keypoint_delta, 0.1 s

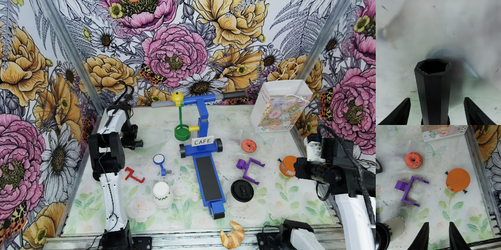R 407 622 325, 8 81 58, 99 1 -14, 26. L -285 830 569, 6 100 2, -6 -1 100, 70. Camera 860, 0 77 64, 100 0 0

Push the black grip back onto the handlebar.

R500500500496500500505500499 L500509498502500493502498502
